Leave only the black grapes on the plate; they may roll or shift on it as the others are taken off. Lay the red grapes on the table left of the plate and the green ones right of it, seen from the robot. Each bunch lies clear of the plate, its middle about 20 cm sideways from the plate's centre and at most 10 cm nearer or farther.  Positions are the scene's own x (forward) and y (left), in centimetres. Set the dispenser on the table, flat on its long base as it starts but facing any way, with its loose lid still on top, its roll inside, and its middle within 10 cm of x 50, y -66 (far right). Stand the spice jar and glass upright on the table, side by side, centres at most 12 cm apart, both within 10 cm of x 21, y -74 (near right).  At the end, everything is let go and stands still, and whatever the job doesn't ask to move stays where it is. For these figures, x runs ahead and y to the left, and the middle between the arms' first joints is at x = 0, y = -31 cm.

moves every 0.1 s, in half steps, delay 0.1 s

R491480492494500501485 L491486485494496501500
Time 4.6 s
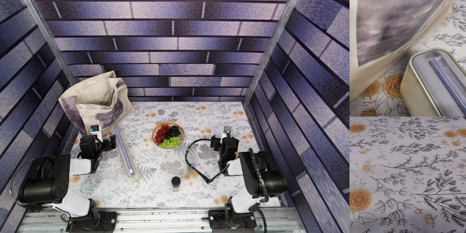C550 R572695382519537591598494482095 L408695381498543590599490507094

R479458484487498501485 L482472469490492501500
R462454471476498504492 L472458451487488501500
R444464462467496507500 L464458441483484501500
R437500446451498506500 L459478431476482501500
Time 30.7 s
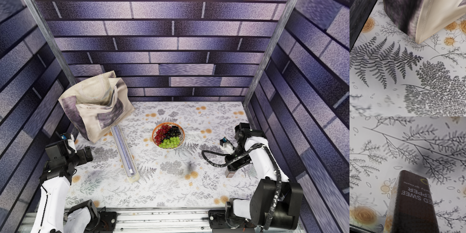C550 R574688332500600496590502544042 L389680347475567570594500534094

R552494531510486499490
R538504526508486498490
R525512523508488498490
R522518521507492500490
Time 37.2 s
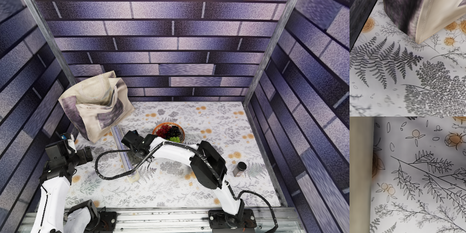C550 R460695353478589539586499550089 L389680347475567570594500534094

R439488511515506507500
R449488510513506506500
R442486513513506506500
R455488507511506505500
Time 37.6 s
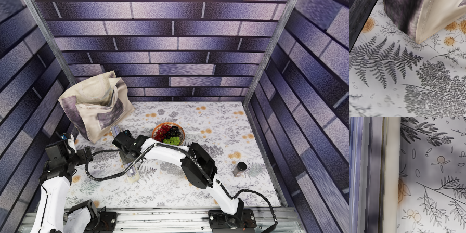C550 R450695355476587543587500550089 L389680347475567570594500534094

R463490502510506504500
R470492502509504501500
R466490505508504503500
R469490504508504503500
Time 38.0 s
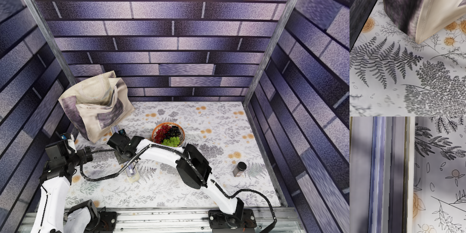C550 R445696356475586545587500549089 L389680347475567570594500534094

R473492502508504503500
R474490500508504503500
R473490502508504503500
R474490500508504503500
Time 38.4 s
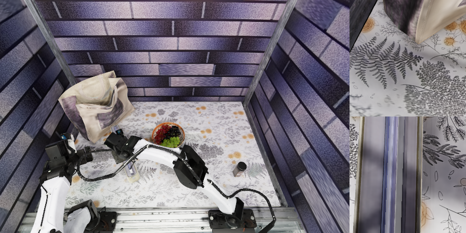C550 R441696357474585546587500549089 L389680347475567570594500534094

R479490499508504503500
R487492499506504502500
R489490498506504502500
R488488500506504502500
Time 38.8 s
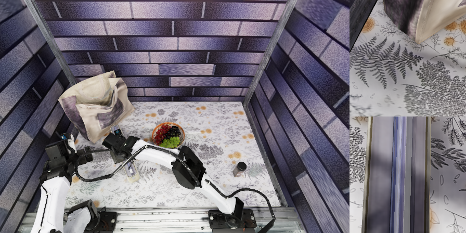C550 R440696357474585546587499549089 L389680347475567570594500534094

R488490500506504502500
R488490500508504503500
R492492497505504503500
R496494500
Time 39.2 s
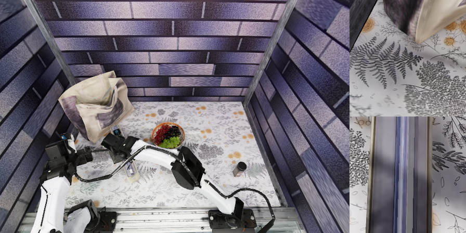C550 R439695357475584548587499548089 L389680347475567570594500534094

R496496502
R498496503
R498496503
R496496502
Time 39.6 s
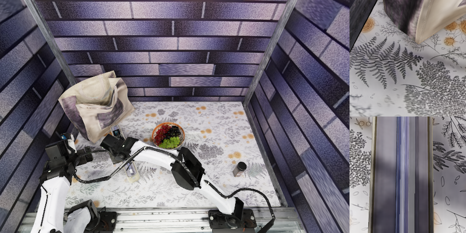C550 R439695356475584549588498547089 L389680347475567570594500534094

R496498502
R496498502
hold
hold
hold
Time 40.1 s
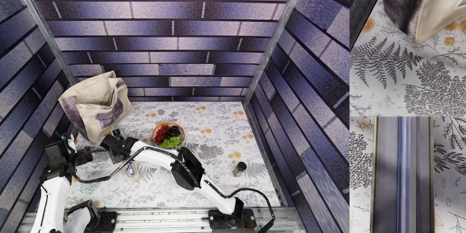C550 R438695356475583549588499547089 L389680347475567570594500534094

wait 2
R491516518500500504500
R480532535499500509500
R480532532497500508500
R482540531496500507500
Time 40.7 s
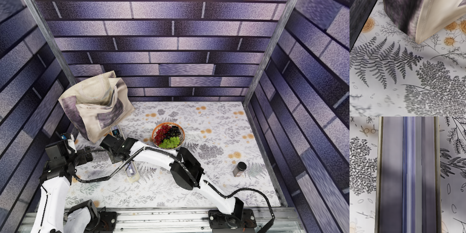C550 R436697358473582550588501547089 L389680347475567570594500534094

R485534531497498505500
R483530527498498506500
R482528524498496503500
R486526517
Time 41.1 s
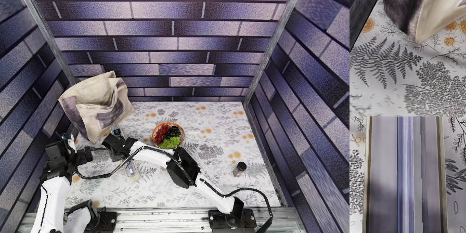C550 R434703363472582550589503546089 L389680347475567570594500534094

R490520515
R494518513
R494516513
R494518513
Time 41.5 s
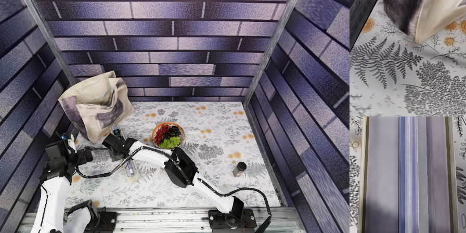C550 R433706365471582550589503546089 L389680347475567570594500534094

R497522512
R499518509
R500512507
R500506504
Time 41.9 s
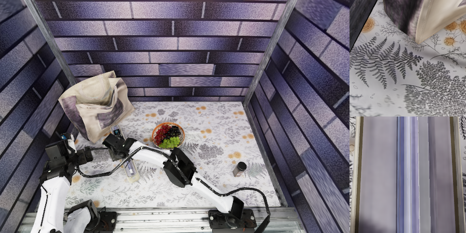C550 R432708366471582550589503546089 L389680347475567570594500534094

R498504503
R498504503
R501506503
R503508502
